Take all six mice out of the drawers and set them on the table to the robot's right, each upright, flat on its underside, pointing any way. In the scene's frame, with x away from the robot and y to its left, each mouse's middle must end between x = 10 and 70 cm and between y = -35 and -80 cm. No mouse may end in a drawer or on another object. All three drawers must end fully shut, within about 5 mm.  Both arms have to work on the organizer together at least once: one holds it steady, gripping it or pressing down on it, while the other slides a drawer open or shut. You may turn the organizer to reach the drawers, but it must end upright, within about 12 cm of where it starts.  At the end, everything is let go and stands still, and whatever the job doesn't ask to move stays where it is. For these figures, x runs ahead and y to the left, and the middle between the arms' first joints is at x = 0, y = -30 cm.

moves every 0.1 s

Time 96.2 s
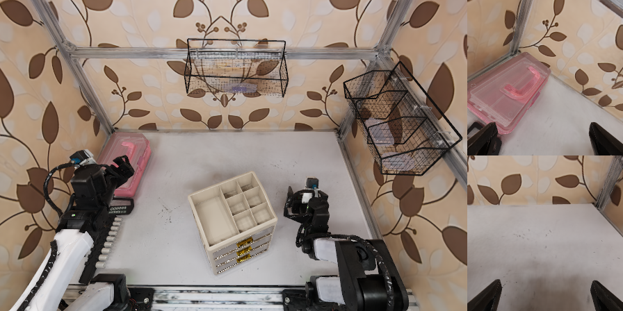C551 R563700368505529596600501495093 L402660365481535592583457534093

R500485504502499495500 L506494498499505502500
R499471508504498490500 L512488496498509504500
R498456512506497486500 L517482494497513506500
R499462512506498488500 L514481494499511505500
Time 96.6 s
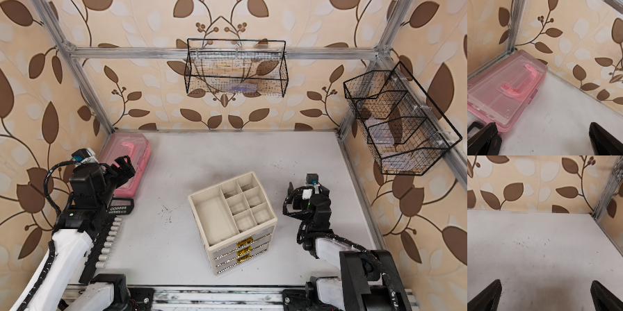C551 R563691370505524597600494496093 L405658365485536592586459530093

R496466508503497487500 L517480493499513506500
R494469505500496485500 L519484491497514507500
R492458506502495483500 L522482491496516507500
R494463505503497487500 L518484492497513506500
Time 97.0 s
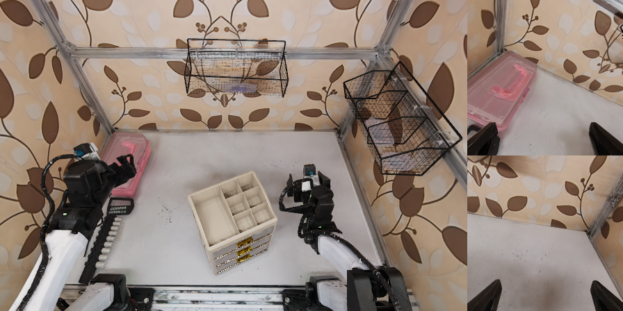C551 R561680372503519598598482500093 L409653364494537593591463520093

R491467502501496486495 L518486491497514506500
R488470499499495485495 L520489490496515507500
R486460498500494483500 L524486489496517508500
R490465499502496487500 L519488491498513506500
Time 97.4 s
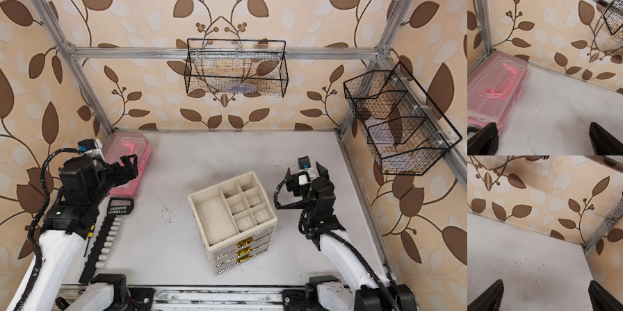C551 R557669372500517599595469506089 L414649362504539592594468509093

R489468496501496487500 L520490490497514506500
R486471493499495485500 L521493489496515507500
R482464492499493484500 L524489488496517507500
R480456489501492483500 L527489488496518508493
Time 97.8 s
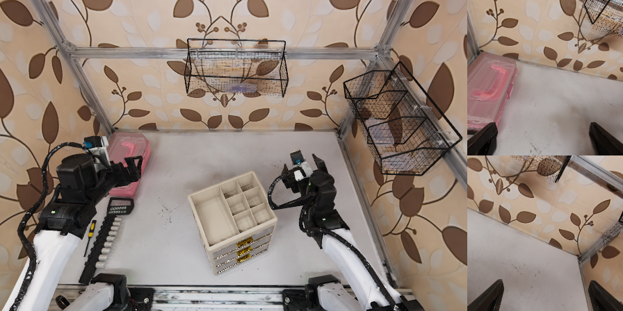C551 R552659371495517598590457512089 L420646360514541590596473497092

R479458486500491482500 L529492487496518508493
R480467484499492482500 L528495487495518508500
R480471481498491482500 L528498486495518509495
R479472479497490481500 L529499486495519509495
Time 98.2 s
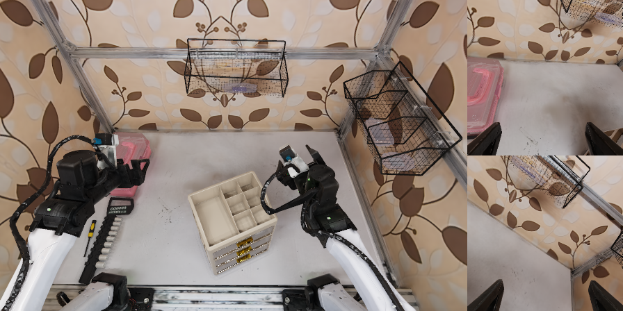C551 R544648367487517598580444521089 L428644357526545585596480482084

R482475481498491483500 L526499486496517508500
R481475478498490483494 L528499485496518508495
R481478474498489481494 L530499484496519509495
R484482478498491484500 L526500486496517508500
